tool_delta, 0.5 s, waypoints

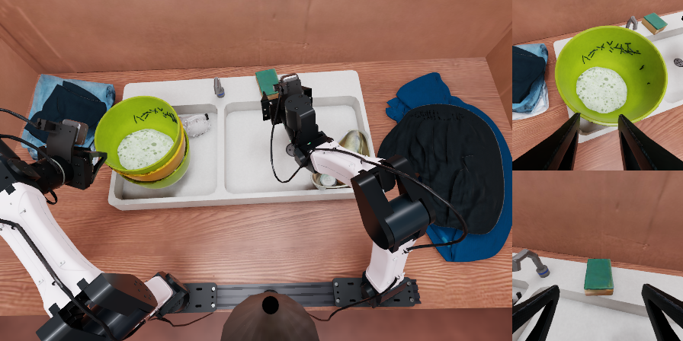R 43 703 520, -24 27 93, 97 -1 25, 90. L -371 585 280, 22 71 68, 96 -1 -29, 35. Camera 887, -3 93 38, 100 4 0

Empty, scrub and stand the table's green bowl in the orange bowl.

R511499482500501500501 L500500500500500500501
